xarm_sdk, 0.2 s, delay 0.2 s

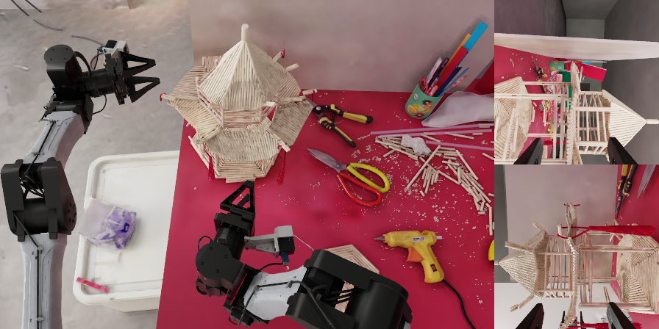R 338 -22 157, 94 -34 0, 0 -2 -100, 56. L 637 192 165, 26 -97 -1, 2 0 100, 56. Camera -14 -7 887, 50 -2 -87, -1 -100 1
right.set_servo_cartesian([338.5, -22.0, 157.2, -89.8, -0.9, -110.1])
right.set_gripper_position(501)
left.set_servo_cartesian([637.2, 192.0, 165.0, 90.4, 0.9, 14.8])
left.set_gripper_position(500)

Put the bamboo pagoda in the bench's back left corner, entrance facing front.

right.set_servo_cartesian([338.4, -22.1, 156.7, -89.8, -1.2, -110.1])
right.set_gripper_position(506)
left.set_servo_cartesian([636.9, 191.0, 156.8, 90.7, 1.8, 14.7])
